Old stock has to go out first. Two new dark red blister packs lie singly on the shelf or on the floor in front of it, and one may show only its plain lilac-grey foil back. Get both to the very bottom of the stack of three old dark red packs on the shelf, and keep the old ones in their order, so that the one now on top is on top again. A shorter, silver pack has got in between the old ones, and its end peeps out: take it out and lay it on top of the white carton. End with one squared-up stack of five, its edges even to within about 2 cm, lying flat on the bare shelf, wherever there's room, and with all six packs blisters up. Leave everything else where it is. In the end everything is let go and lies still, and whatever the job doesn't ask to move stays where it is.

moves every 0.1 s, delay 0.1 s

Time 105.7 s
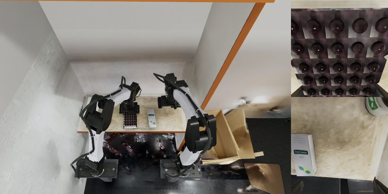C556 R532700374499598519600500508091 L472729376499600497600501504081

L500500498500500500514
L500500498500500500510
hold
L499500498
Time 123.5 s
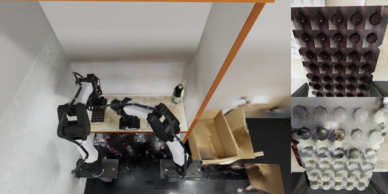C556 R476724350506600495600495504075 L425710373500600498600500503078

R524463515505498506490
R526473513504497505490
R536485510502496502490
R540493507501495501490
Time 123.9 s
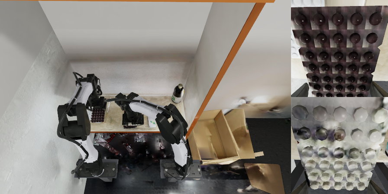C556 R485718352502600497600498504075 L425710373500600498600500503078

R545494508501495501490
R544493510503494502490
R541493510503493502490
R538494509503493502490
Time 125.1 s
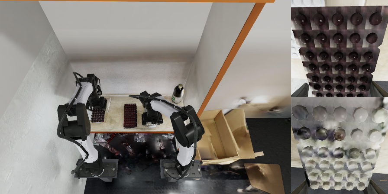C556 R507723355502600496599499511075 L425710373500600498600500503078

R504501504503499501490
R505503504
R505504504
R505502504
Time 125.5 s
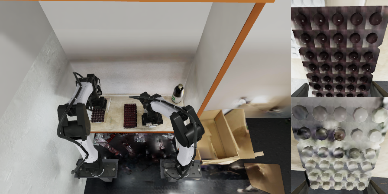C556 R507725355501600497599499511075 L425710373500600498600500503078

R505500504
R505499504
R504498504
R504498504
R504498504
R504498504
R504498504
R504498504
R504498503
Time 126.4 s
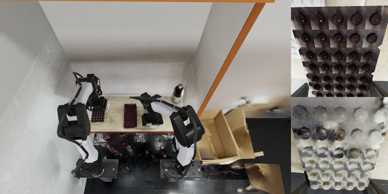C556 R508725355501600497599499511075 L425710373500600498600500503078

R503498502
R502498502
R501498502
R501498502
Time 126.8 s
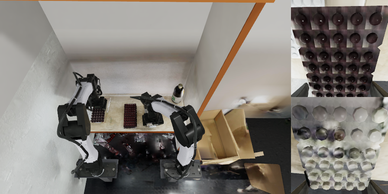C556 R509725356501600497599499511075 L425710373500600498600500503078

R501498502
R501498502
R501498502
R501498501
R501498501
R501498501
R501498501
R501498501501500500517
R500498501501500500517
R500499500500500500511
hold
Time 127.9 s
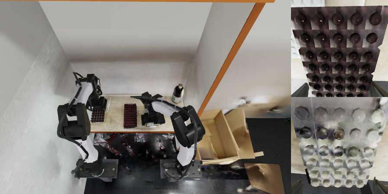C556 R509725356501600498599499511091 L425710373500600498600500503078

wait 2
R500489500
R500477500
R501463503503500501500 L512501500
R500453510507500503500 L523502501
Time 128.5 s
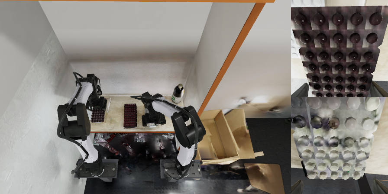C556 R510719354502600496599498511091 L426710373500600498600500504078

R501458510507500503500 L525503500
R508463510509500502500 L535503501
R515466509510501501500 L541504502
R520462508511501501500 L547505503
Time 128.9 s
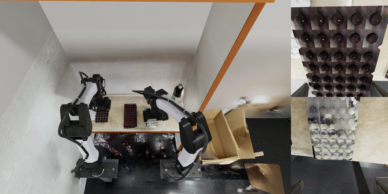C556 R513709356500600504599500510091 L434711373500600497600500502078

R514471507509500501500 L534503503
R515472508510500501500 L533502503
R518471508511500500500 L537502505502498500490
R524465508512500500500 L545502506
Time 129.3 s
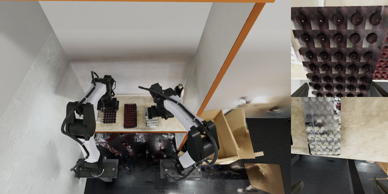C556 R519700357498599515600500508091 L445713372499600495600501503078

R517473506509500500500 L535500507
R514477506508499500500 L535497510504498500490
R512479506507499500500 L540495513505498499490
R515476506509500500500 L548496513505498499490
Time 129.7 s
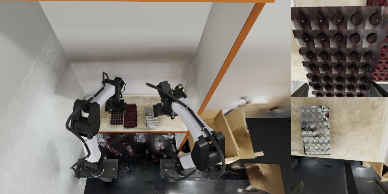C556 R526693358498597523600500507091 L456715372498600493600502502078

R510479505507499500500 L536495511505498499490
R504486504504499500500 L532500510504498499490
R500492504 L530503511505498499490
R499494504 L532506511504499499490
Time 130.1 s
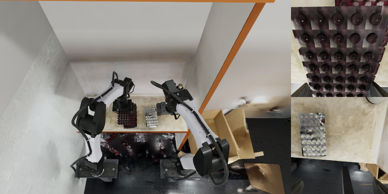C556 R528689358498596528600500508091 L466718373498600494600502504078

R499494504 L525508508504500499490
R498494504 L517508509504500499490
R498494504 L511507507504500499490
R498494504 L508508503
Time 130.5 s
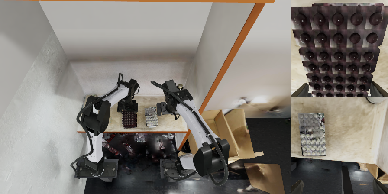C556 R529689358498596528600500508091 L470721375499600497600501504078

R498494504 L507509500
R498495504 L506508497
R498497503 L506508497
L506508498
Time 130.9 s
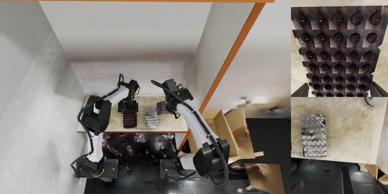C556 R528688359498595530600500508091 L471723375499600497600501505078

L506510499
L506509498
L505506498
R499501502 L506503498
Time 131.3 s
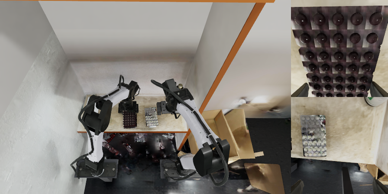C556 R528687359498595530600500508091 L471726375499600497600501505078

R499502501 L506501499
R500502501 L506501498
L506501498
L506501499
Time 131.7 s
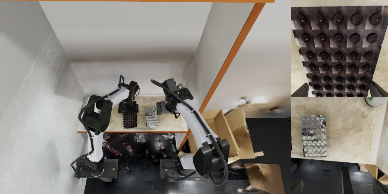C556 R528687359498596529600500508091 L471726375499600497600501505078

L506501499
L506501499
L506501499
L506501499
L504501499
L502501499
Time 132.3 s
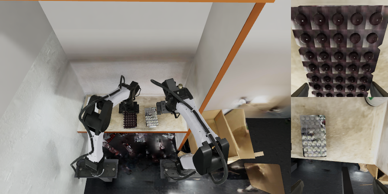C556 R528688359498596529600500508091 L472726375499600497600501504078

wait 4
L500501500
hold
L500501500500500500515
L500501500500500500515
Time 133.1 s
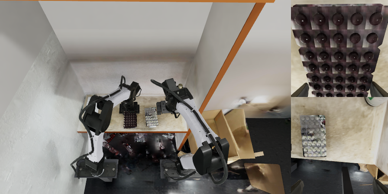C556 R528688360498596529600500508091 L473726375500600498600501504087

L500501500500500500510
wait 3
L500490500
L500481500
L500465501
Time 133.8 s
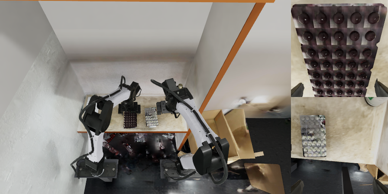C556 R528688360498596529600500508091 L472726373498600495600502504091

L503450507506500498500
L504437509514500497500
L502428505519500497500
L498420502525500498500
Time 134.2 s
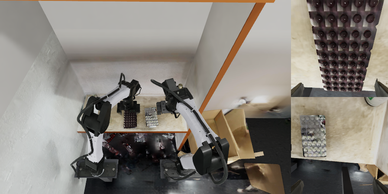C556 R528688360498596529600500508091 L472715371498600497600502503091

L494419500528500499500
L491430498526499500500
L489443494521498501500
L488466495513498503500
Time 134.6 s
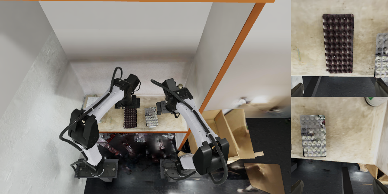C556 R528688360498596529600500508091 L472692370501597524600498502091

L490482497507498503500
L491490498504498503500
L493491498503499502500
L493491498503499501500
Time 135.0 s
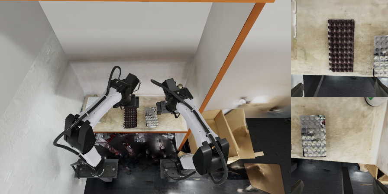C556 R528688360498596529600500508091 L471691370499597526600500503091

L494490498503499501500
L494490498503499501500
L494490498503500501500
L494490499503500501500
L494490498503500501500
L494490498503500501500
L494490498503500501500
L494490498503500501500
L494490498503499501500
L494490498503499501500
L495490499503500500500
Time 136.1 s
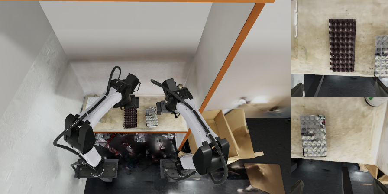C556 R528688360498596529600500508091 L470691370498597526600501504091

L496490499503500500500
L496490499503500500500
L496491499
L496491499503500500500
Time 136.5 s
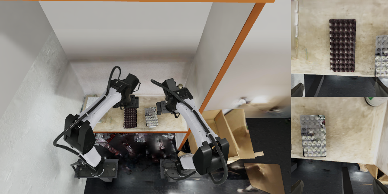C556 R528688360498596529600500508091 L470691370498597526600501504091

L496491499
L496491499
L496491499
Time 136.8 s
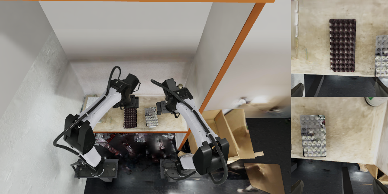C556 R528688360498596529600500508091 L470691370498597526600501504091

done
